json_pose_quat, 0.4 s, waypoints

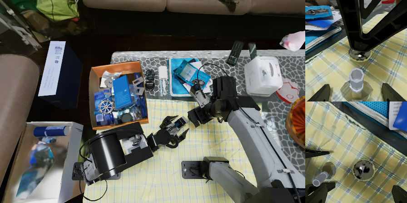R 231 -208 80, 20 17 -96, 49 -87 -5, 92. L 197 -143 18, 55 -77 -34, -81 -58 0, 74. Camera 51 -5 698, 36 -1 -93, -1 -100 0
{"right": {"position": [0.231, -0.208, 0.080], "rotation": [0.057, -0.959, -0.249, -0.120], "gripper": 0.092}, "left": {"position": [0.197, -0.143, 0.018], "rotation": [0.263, 0.728, -0.375, 0.511], "gripper": 0.074}}

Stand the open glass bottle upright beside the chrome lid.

{"right": {"position": [0.256, -0.246, 0.162], "rotation": [0.048, -0.955, -0.253, -0.144]}, "left": {"position": [0.193, -0.137, 0.038], "rotation": [0.263, 0.728, -0.375, 0.510], "gripper": 0.075}}
